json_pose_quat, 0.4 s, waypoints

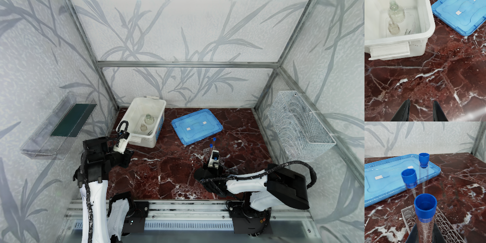R 240 -138 115, 96 -18 -24, -18 -98 2, 14. L 196 283 252, 67 -24 -70, -34 -94 -1, 26. Camera -144 33 884, 64 0 -77, 0 -100 0
{"right": {"position": [0.240, -0.138, 0.115], "rotation": [0.062, 0.783, -0.066, 0.615], "gripper": 0.014}, "left": {"position": [0.196, 0.283, 0.252], "rotation": [0.062, 0.909, -0.163, 0.379], "gripper": 0.026}}

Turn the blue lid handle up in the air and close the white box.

{"right": {"position": [0.240, -0.136, 0.115], "rotation": [0.056, 0.784, -0.067, 0.615], "gripper": 0.030}, "left": {"position": [0.196, 0.283, 0.251], "rotation": [0.065, 0.911, -0.160, 0.375]}}
